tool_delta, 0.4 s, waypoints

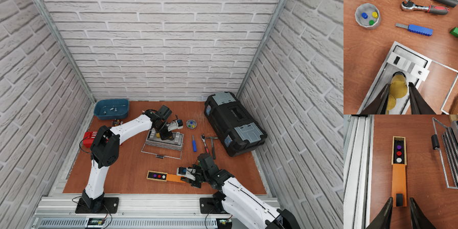R 70 827 249, -69 70 17, 14 -10 98, 31. L -4 793 484, 42 90 12, 25 1 -97, 30. Camera 886, 0 77 64, 100 -1 0

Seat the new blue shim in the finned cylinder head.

R500500500500500500501 L498500508499498500489
